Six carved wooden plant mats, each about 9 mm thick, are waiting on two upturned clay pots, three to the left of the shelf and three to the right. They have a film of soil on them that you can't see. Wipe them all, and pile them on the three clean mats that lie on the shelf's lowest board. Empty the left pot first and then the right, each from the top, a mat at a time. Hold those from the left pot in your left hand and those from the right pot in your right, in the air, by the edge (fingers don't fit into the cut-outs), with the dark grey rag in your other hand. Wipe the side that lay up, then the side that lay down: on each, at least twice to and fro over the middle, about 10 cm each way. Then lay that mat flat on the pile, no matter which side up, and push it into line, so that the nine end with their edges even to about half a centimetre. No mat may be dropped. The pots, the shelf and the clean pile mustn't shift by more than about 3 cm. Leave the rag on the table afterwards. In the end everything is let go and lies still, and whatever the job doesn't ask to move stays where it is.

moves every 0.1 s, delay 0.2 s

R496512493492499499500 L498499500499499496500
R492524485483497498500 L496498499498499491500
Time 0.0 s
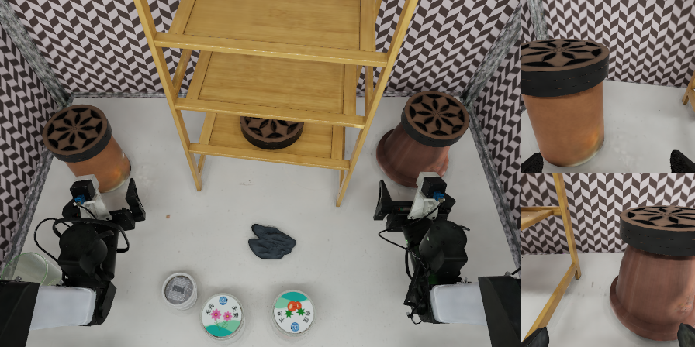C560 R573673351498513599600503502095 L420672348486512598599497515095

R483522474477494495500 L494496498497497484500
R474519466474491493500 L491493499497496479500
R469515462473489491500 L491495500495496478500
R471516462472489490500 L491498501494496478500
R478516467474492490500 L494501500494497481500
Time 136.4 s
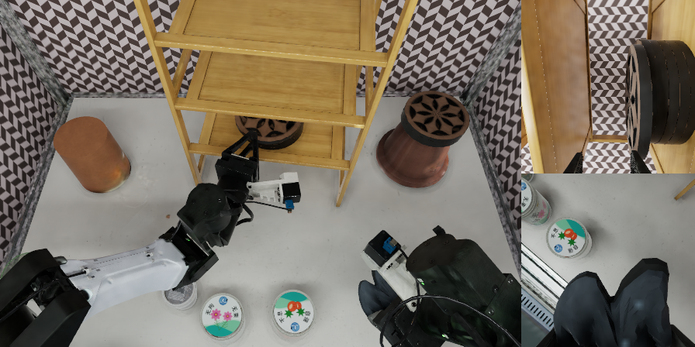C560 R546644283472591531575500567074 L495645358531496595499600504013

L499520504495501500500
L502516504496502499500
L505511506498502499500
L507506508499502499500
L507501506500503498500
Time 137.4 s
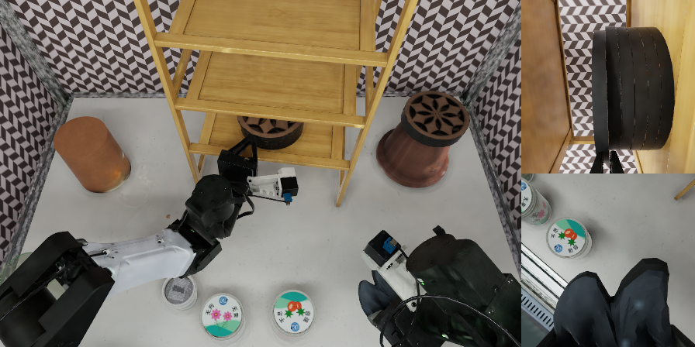C560 R546644283472591531575500567074 L495652364529501596497600500007

L506500503500502498500
L505500502
L505501501
L503500500
L503500499
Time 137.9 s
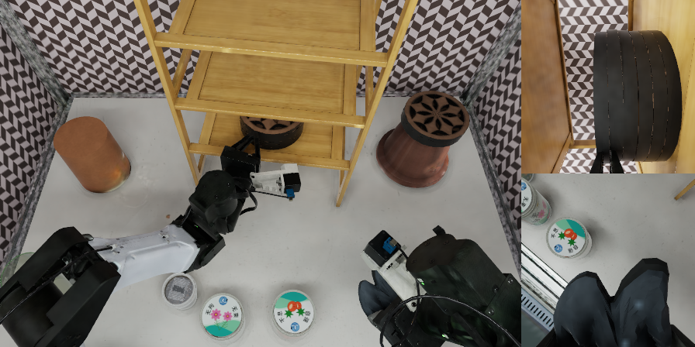C560 R546644283472591531575500567074 L496651365530500596497600500007

L503500499
L503500499
L503500499
L502500499
hold
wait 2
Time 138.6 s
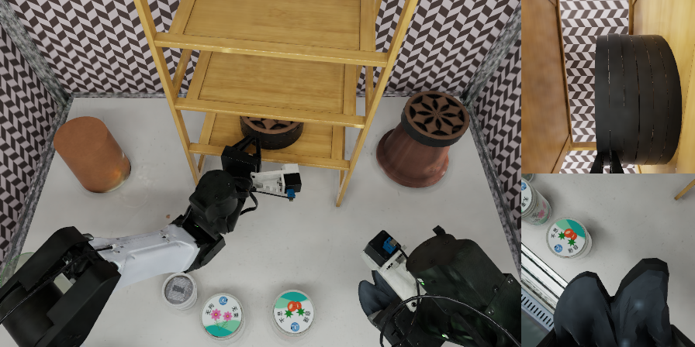C560 R546644283472591531575500567074 L497651365531500595499600500007

hold
hold
R490502508498504502490 L495499487500500498540
R482503516497507503490 L491498474499500495540
R475506521494511503490 L486497461497500492540
R472509523492514503490 L482487454498499489540
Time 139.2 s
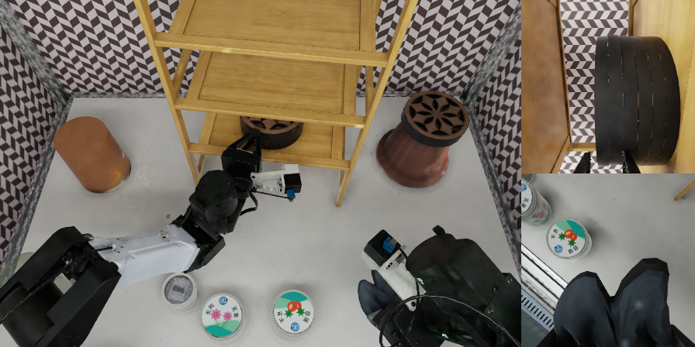C560 R545644285472591531576501566074 L496654363531502595499600498045

R472508523492515504490 L483482452499499487540
R480501516495512505490 L486490467499498491521
R479499516496513505490 L480494471495497490506
R478497517495514505490 L473496471492497489500
R474501520493515504490 L468498466490497488500
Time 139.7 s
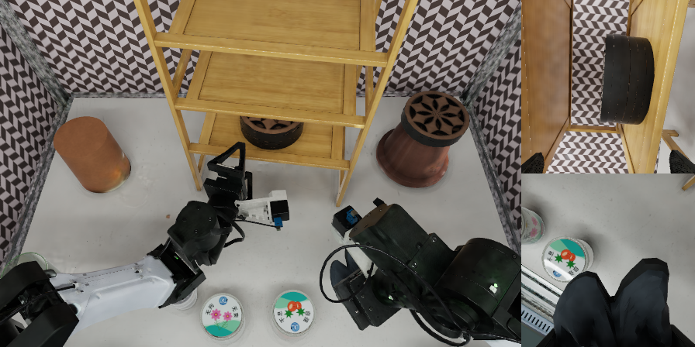C560 R537650292478594525584506554074 L491651349533502594510599494094

R471507524492518503490 L464500468487497487500
R469510525491520503490 L462508472483496487500
R474506521493517503490 L469514479483497491500
R473508521493518503490 L467519483481496492500
R472510522493519502490 L466524486479496492500
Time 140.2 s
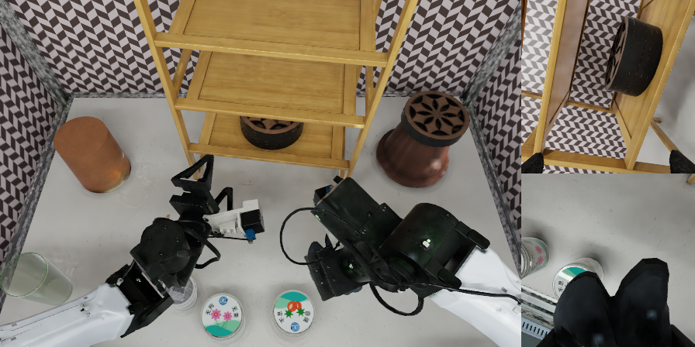C560 R526655301482597519593510536074 L478645338531507595529594484094

R475509519494517502490 L470525487481497494500
R474514521493518501490 L471523487481497492500
R474516521493519500490 L473525487480498491500
R476513519494517500490 L476522489482498492500
R475517520494518500490 L477518489483497491500
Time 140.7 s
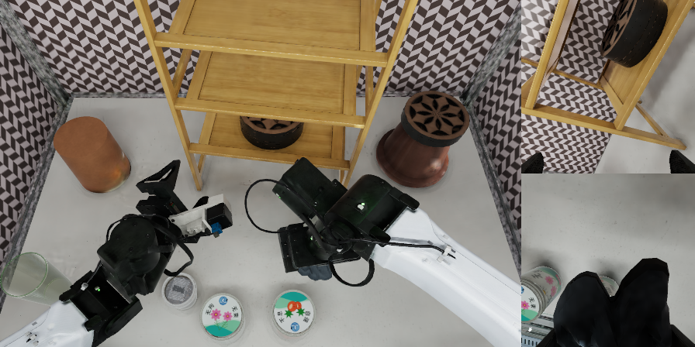C560 R517661309486598514598511515074 L466648336527522594541585469094

R476519520493518499490 L478515490483497489500
R475518520494518500490 L479510492485497489500
R475523520494517500490 L480504494487497489500
R476525519495517499490 L483502494488497488500
R475527520495517499490 L482503494487496488500
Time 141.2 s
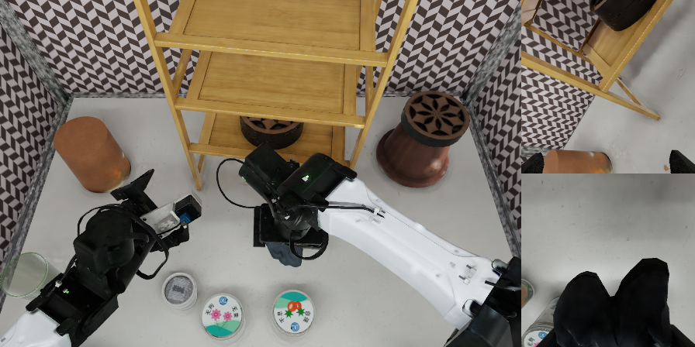C560 R508669318490599510599510495074 L456653334524536590554572457094

R481520515496513500490 L489502494490498491500
R485524511497510499490 L489501494491498491500
R487529510497509499490 L488501495490497491500
R484536512497509499490 L482500496490495489500
R489544508496507497490 L481499497489494489500
